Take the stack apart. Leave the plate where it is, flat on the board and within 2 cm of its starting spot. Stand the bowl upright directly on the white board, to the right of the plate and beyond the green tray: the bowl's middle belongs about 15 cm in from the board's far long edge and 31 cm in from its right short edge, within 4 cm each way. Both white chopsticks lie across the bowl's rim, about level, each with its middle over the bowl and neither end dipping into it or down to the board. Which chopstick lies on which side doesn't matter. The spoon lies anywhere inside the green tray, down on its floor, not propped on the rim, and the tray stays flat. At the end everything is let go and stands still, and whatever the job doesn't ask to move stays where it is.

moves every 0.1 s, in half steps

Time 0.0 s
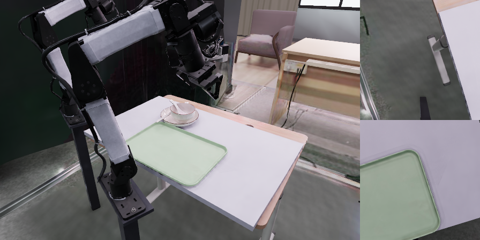C529 R519572417536590526555502417092 L421572566537589525556500417092

R495512526500486498500
R490522550500474498500
R479540593502450496493
R472550623502432494493
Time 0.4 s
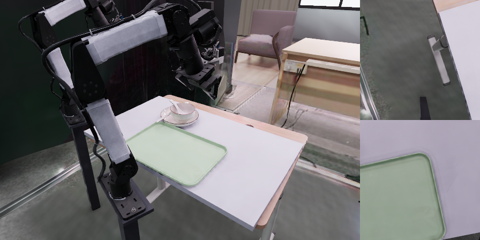C529 R518576427533589531568501426087 L421572566537589525556500417092

R463562643502418494491
R459568651502412494494
R457572653502410496491
R455572653502408496494
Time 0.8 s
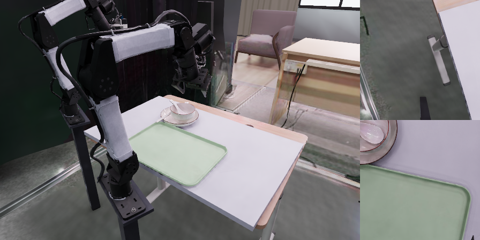C529 R513588452519588543593499463076 L421572566537589525556500417092

R455570653502406494492
R453570655502404494494
R455564657506404492491
R462548665512402490494
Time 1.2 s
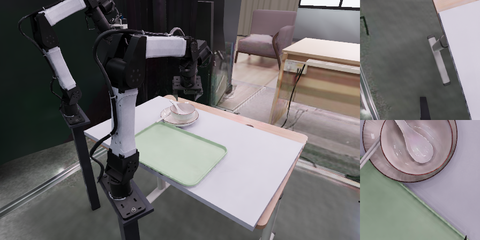C529 R507604477496590544600499510065 L421572566537589525556500417092

R465536661516404491493
R463536655516408491495
R466526621514422492495
R471516595514436492500
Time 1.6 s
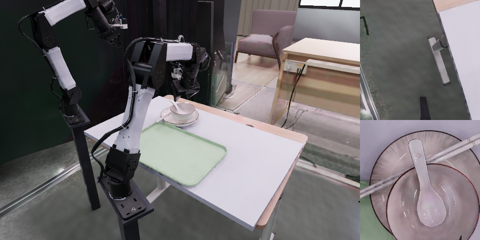C529 R502614499480589540587497550058 L421572566537589525556500417092

R482494559514460494500
R489484536514476496500
R491480522512486498500
R491482516510490500500
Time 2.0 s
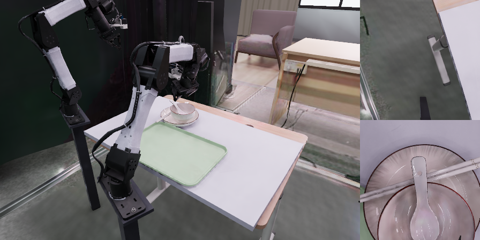C529 R501614503477589540581494559057 L421572566537589525556500417092

R492484514508492500500
R492484514508494500500
R494488512506496502500
R494494508
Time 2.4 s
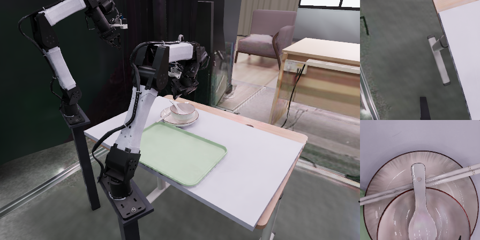C529 R501612504476587543579492560057 L421572566537589525556500417092

R496498506
R498504502
hold
hold
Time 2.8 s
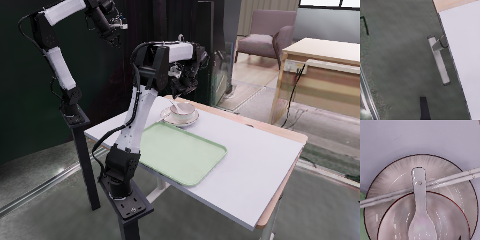C529 R500613505475587543579493561057 L421572566537589525556500417092

hold
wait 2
R485516518502498496500
R469532537504496494500
R454562553502494494500
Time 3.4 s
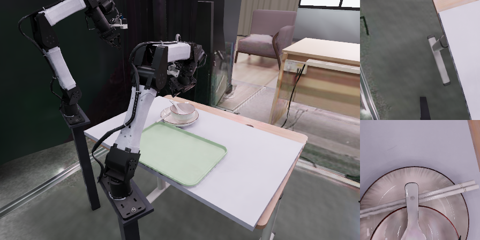C529 R499612509477585547577487562057 L421572566537589525556500417092

R448596550494498498500
R467602533490502500500
R481594515486506502500
R498558500490508502500
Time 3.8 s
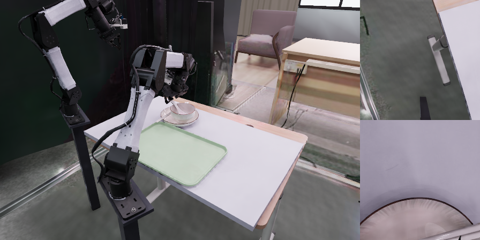C529 R491624519475585546574486566057 L421572566537589525556500417092

R506534494492508500500
R506520490494508500500
R506520490494508500500
R504520490494506500500
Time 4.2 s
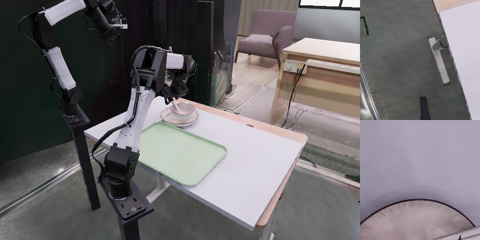C529 R491625519475585546574487565057 L421572566537589525556500417092

R504520488494506498500
R504516490494504498500
R504508492
R502498498
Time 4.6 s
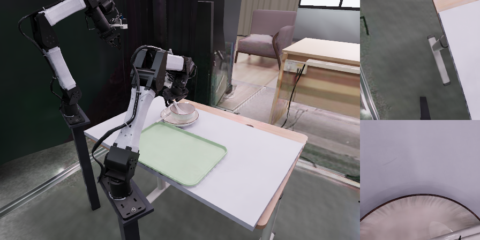C529 R491628518477587544576488564057 L421572566537589525556500417092

hold
hold
hold
R498498500500500500460
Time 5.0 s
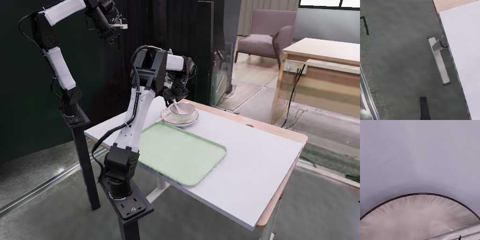C529 R491628518477587544576488564046 L421572566537589525556500417092

R498498500500500500460
R500498498500500500465
R498498500500500500483
R500498500500500500486
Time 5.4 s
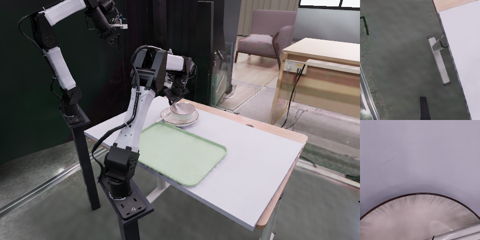C529 R492628518477587544576488564016 L421572566537590525556500417092

R500498500500500500486
R498498500500500500486
R498476500
R500456500
R506418500
R514384508510500498490
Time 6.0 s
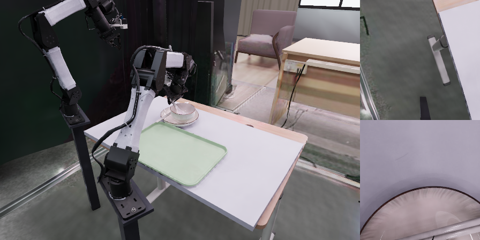C529 R490623515475589539576493564016 L421572566537590525556500417092

R522382513514500496490
R524400509514500496490
R518440509510498496490
R518470509508500498490
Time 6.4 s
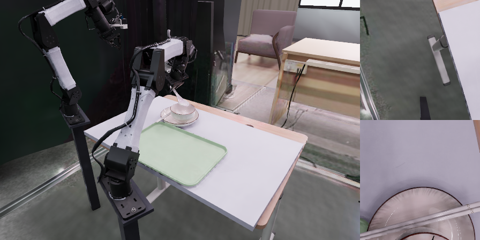C529 R491609515477588542576490564016 L421572566537590525556500417092

R514488508506498498490
R512494506
R514494506
R514494506
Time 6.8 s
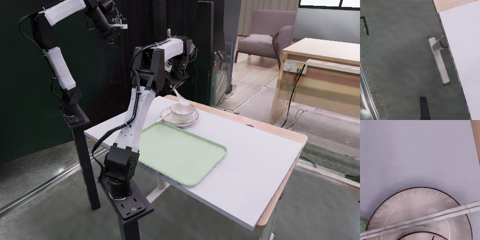C529 R492609515477587543576489564016 L421572566537590525556500417092

R512496506
R504498504
hold
hold
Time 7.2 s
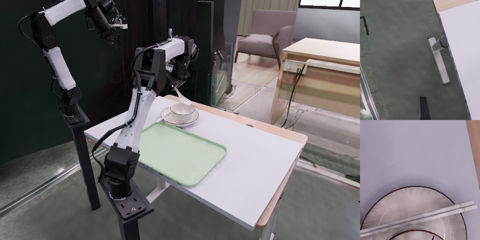C529 R493609516477587544576488564016 L421572566537590525556500417092

hold
hold
hold
hold
R495504476492506496490
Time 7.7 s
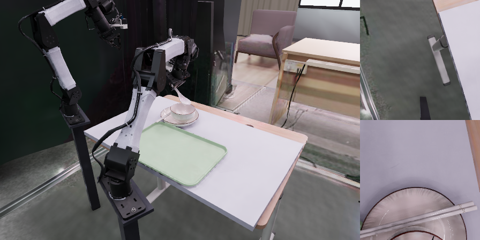C529 R493608516477587544576488564016 L421572566537590525556500417092

R490504454484512489490
R481510409471524477490
R478490381465532465490
R472490367465536457490
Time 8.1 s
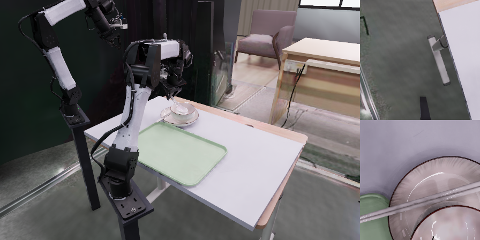C529 R488615502486595528580494560016 L421572566537590525556500417092

R477508361465538455490
R488554368469536461490
R494586376473532465490
R497600396483524473490
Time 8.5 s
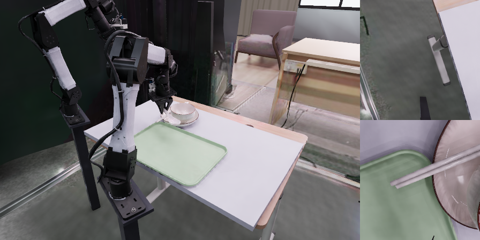C529 R483626483503599513586491551016 L421572566537590525556500417092

R497600412491516480490
R498578434496512486490
R498560446498508490490
R499536462500506490490
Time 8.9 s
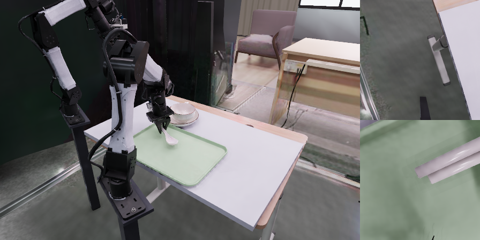C529 R482642473507599509587489548016 L421572566537590525556500417092

R499522470502504490490
R503504478502504490490
R501500480500504494490
R501500480500504494490
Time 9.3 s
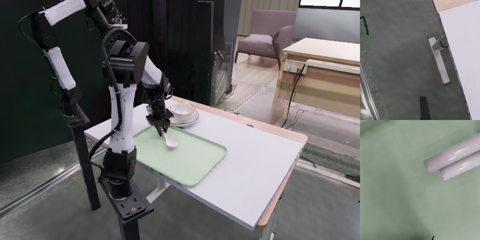C529 R482643472509599510587487547016 L421572566537590525556500417092

R499500482500504494490
R499500480500504494490
R499500482500504494490
R500500486
R500498494
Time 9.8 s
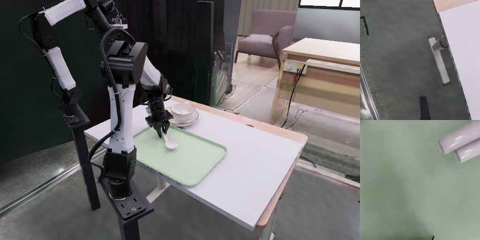C529 R482644470511599510588486546016 L421572566537590525556500417092

hold
hold
R500496502
R500496502
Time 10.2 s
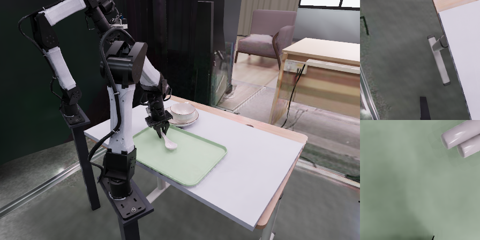C529 R482644470512599510588485545016 L421572566537590525556500417092

R500496502
R500496502
hold
hold
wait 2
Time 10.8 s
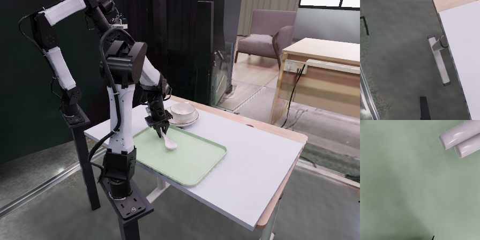C529 R482643470512599510588485545016 L421572566537590525556500417092

R500500502500500500532
R500500502500500500532
R500500502500500500522
hold
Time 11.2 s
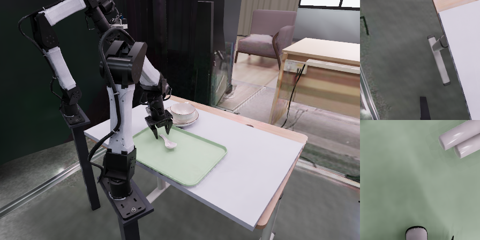C529 R482643470512599510588485545046 L421572566537590525556500417092

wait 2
R500484502
R502466502
R506434508504508502500
R515402523512516502500
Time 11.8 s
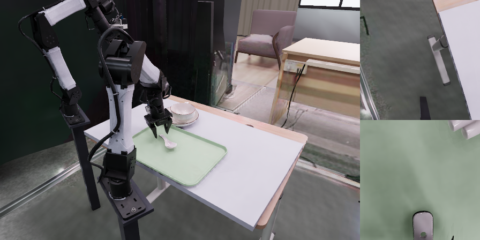C529 R481639468511599507588487545046 L421572566537590525556500417092

R527390535524538503500
R535394539530554505500
R547406538534572511500
R557414542536580515500
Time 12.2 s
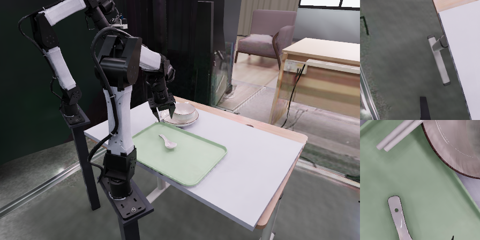C529 R487623473513597518597483520046 L421572566537590525556500417092

R568430548535586517500
R574442553537586519500
R580464557533584519500
R582486559531580519500
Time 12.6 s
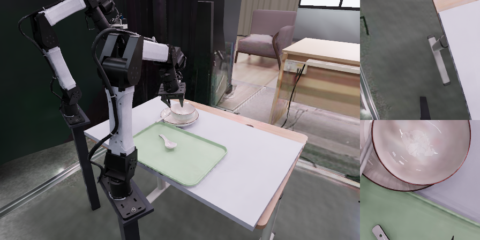C529 R497613480518594530597488480046 L421572566537590525556500417092

R568504550523564519500
R555510536515552517500
R535506525510532512500
R523504519508520508500
